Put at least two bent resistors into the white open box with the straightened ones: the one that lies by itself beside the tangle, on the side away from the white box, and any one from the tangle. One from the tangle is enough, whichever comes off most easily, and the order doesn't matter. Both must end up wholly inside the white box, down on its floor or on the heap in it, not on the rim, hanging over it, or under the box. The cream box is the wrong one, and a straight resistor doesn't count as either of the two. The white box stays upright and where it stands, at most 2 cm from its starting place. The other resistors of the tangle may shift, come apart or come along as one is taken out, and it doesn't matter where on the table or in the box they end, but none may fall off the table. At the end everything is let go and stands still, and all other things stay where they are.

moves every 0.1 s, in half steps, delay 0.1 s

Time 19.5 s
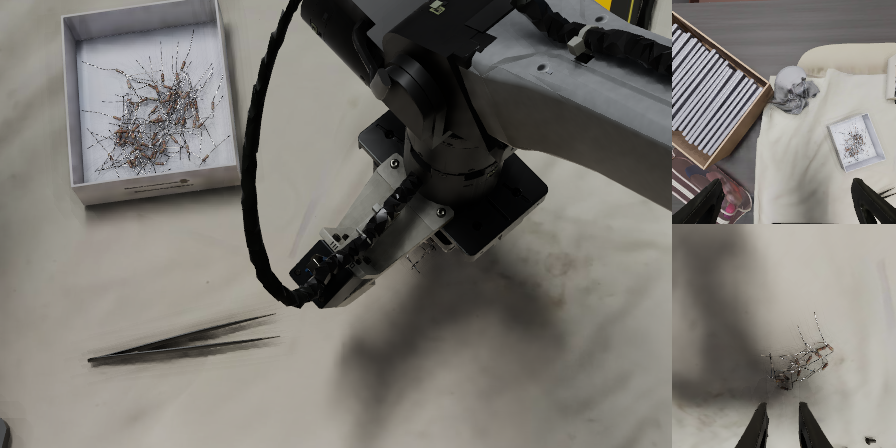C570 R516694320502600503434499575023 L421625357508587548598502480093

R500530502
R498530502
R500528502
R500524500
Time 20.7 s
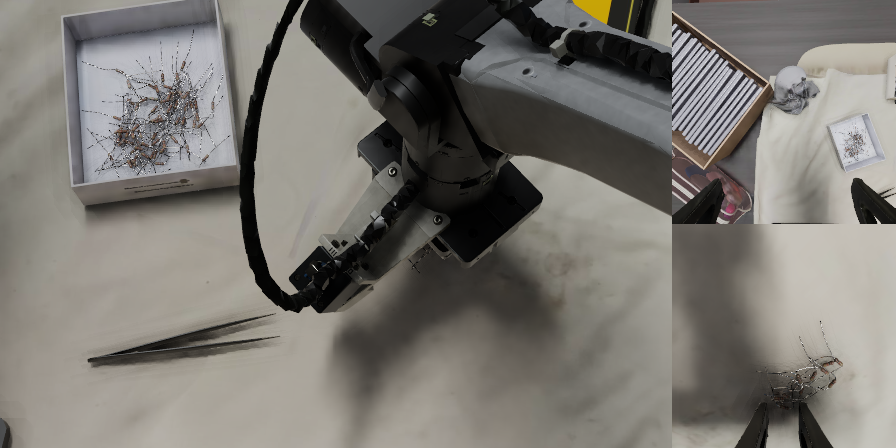C570 R516698321502600502435500576023 L421625357508587548598502480093

R500506502500500500477
R500506500500500500477
R500506500498500498490
R500506500498500498490
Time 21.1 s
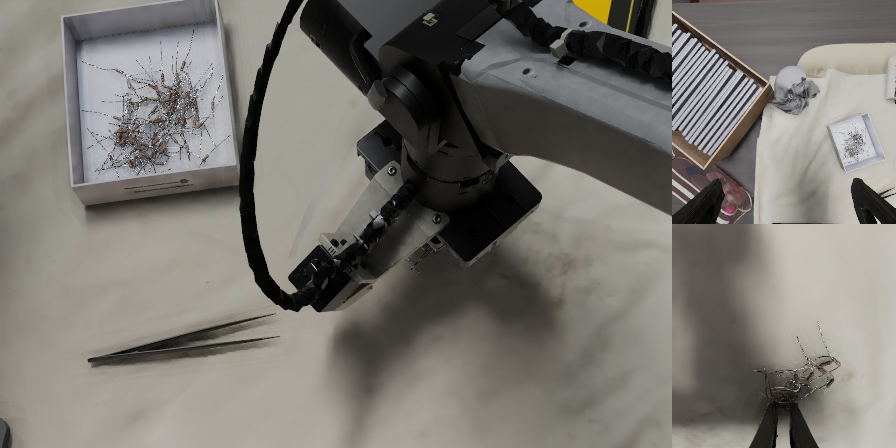C570 R516698321502600503435499576011 L421625357508587548598502480093

R500506500498500498490
R500506500
R500506500
R512500508
R521492517
R533486525
R540480530
R526482520
R515448514500494500490
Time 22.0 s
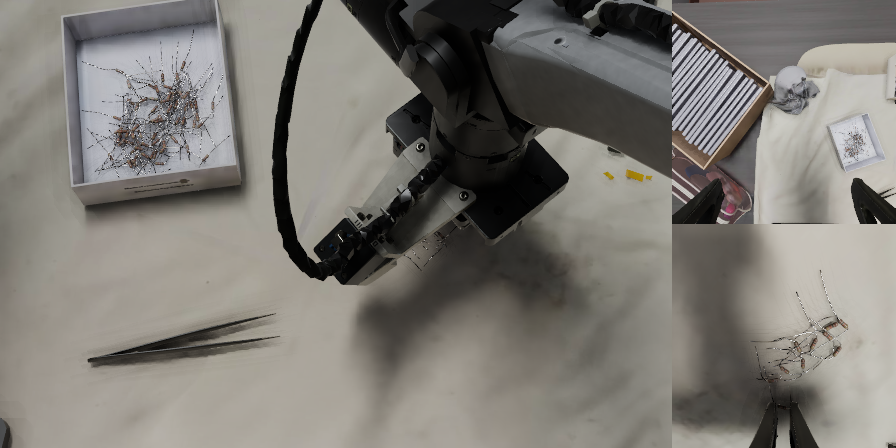C570 R521698324502600501438500578011 L421625357508587548598502480093

R508418509502492500490
R503422508502492500490
R504438501502494500490
R507456495
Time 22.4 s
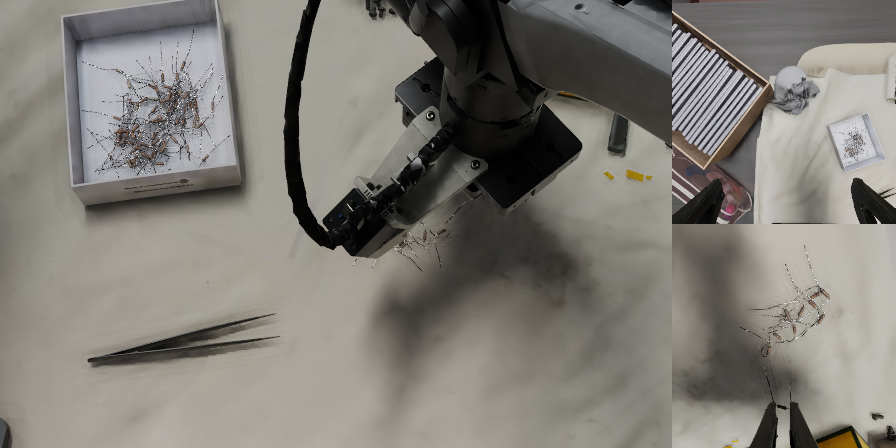C570 R522693327502600501437501578011 L421625357508587548598502480093

R505464495
R502466500504496501490
R500466502505496503490
R499468504507496503490
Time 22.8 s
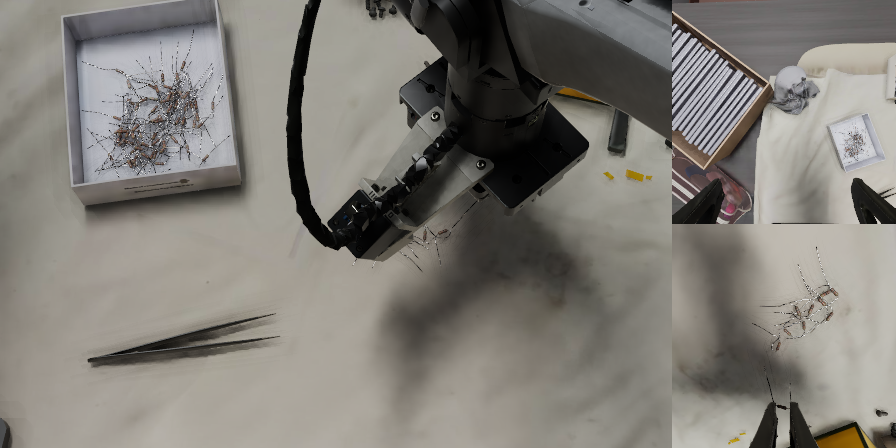C570 R523691326504600500436503577011 L421625357508587548598502480093

R499476504505498503490
R498490502
hold
R500504500
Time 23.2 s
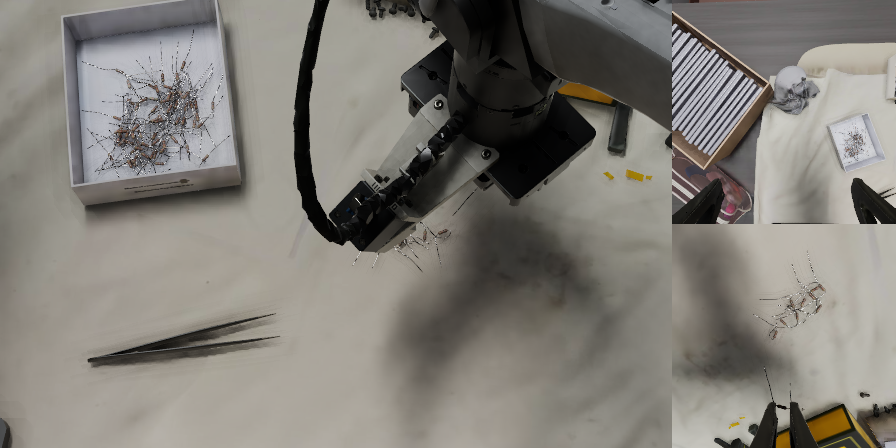C570 R523687326502600502435500576011 L421625357508587548598502480093

R500504500
R500504500
R500504500
R500504500
R500504500
R500504500
R498504500
R498504500
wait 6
R481488505503502504490
R462472513506506509490
R436460519509510515490
R422456518507512519490
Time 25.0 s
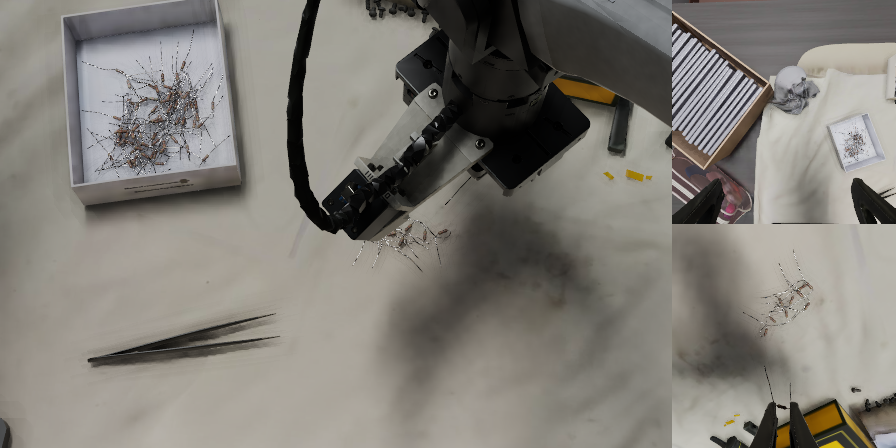C570 R522686328501600504436498577011 L421625357508587548598502480093

R415462513505514519490
R413476511503514520490
R411486514503516520490
R407492516506516521490
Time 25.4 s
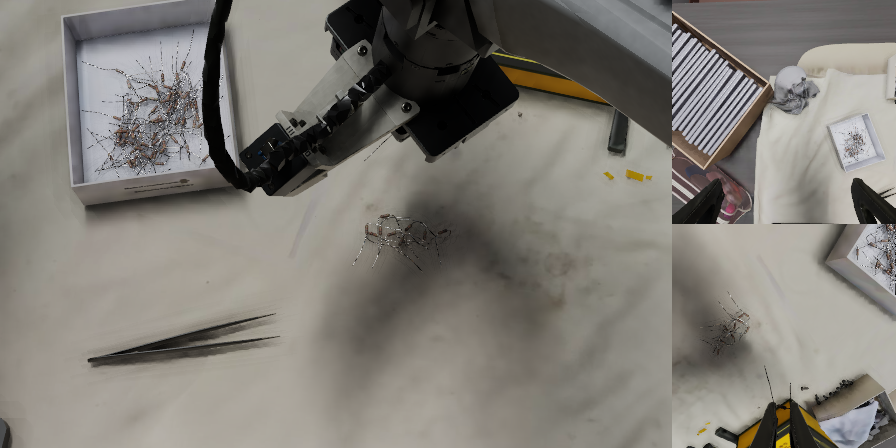C570 R508680332491599511441486580011 L421625357508587548598502480093

R403496523508518523490
R399494528510518525490
R396494532511518527490
R394496533511516527490
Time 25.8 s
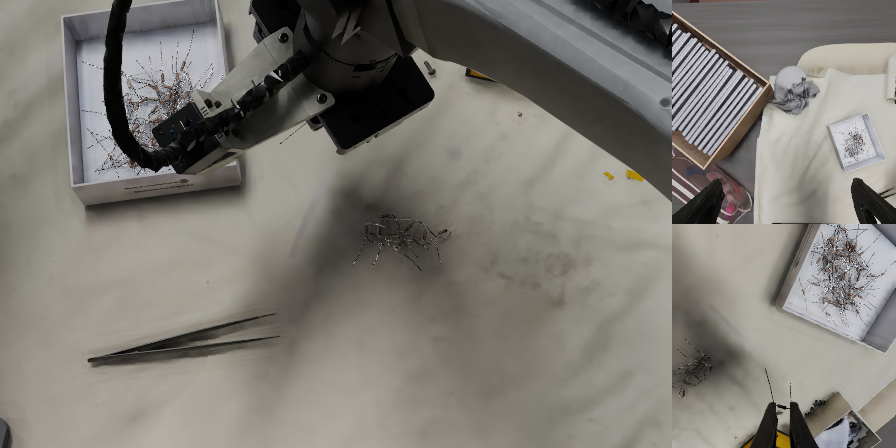C570 R495680335484598515448479583011 L421625357508587548598502480093

R394496533511516527490
R392496531513516526490
R400510530513516528490
R413520527513516526490
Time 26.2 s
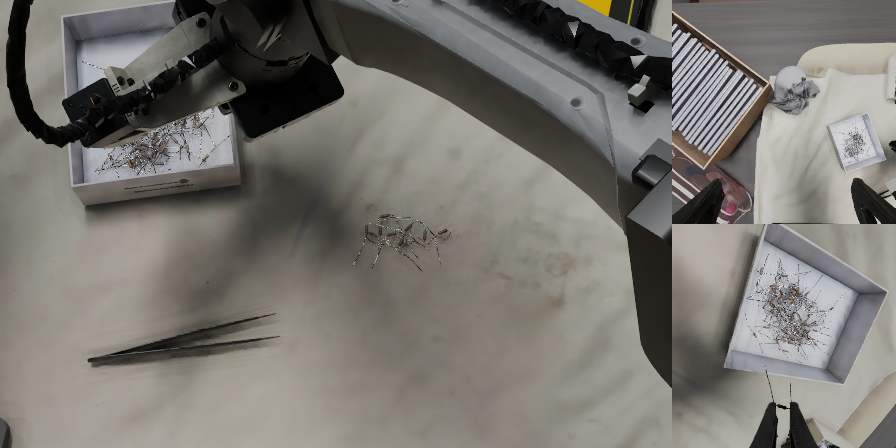C570 R481682339476595521456470585011 L421625357508587548598502480093

R428526527512516524490
R439526525512514520490
R456518518509510517490
R470520511508508513490
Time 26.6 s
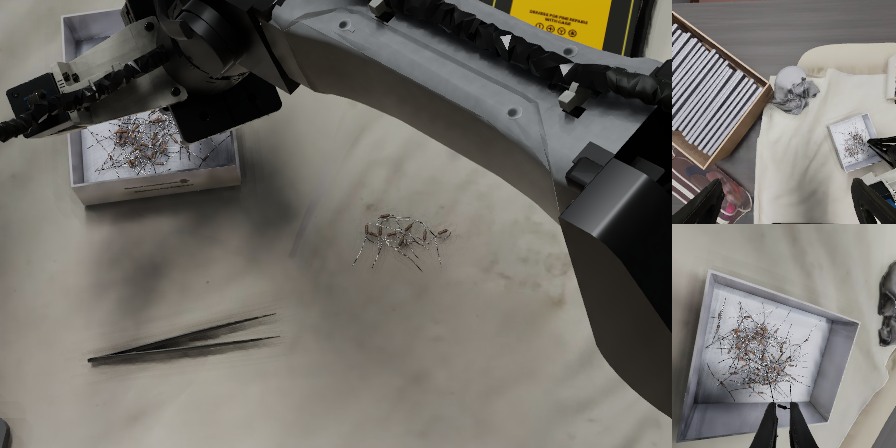C570 R472686342469591526464463586011 L421625357508587548598502480093

R479522508508508511490
R483524507508508511490
R483522507508506509490
R483516507508506511490
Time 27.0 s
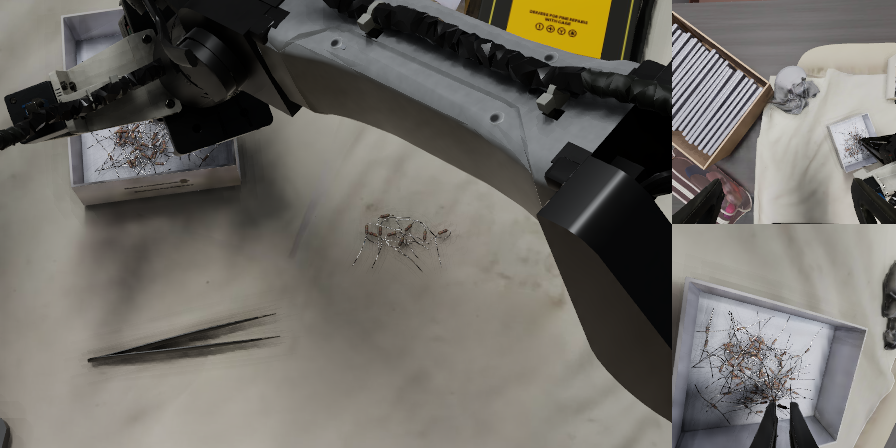C570 R470690342467590528468461586011 L421625357508587548598502480093

R481514507508506511490
R485516505508504509490
R485512505508504509490
R485506505508504509490
